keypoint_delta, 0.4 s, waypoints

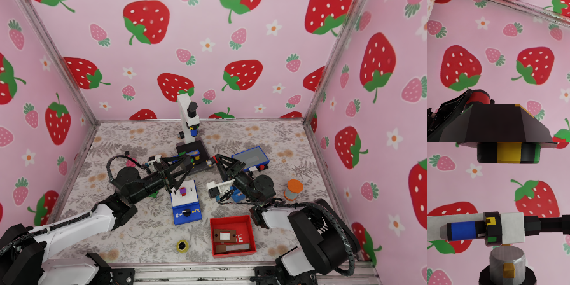R 13 644 463, -71 -20 68, 12 -98 -17, 26. L -102 629 428, 81 1 59, -16 -96 23, 56. Camera 884, 0 77 64, 100 1 0

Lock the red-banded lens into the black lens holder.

R480496524496470486491520495 L500500500507540490493460510
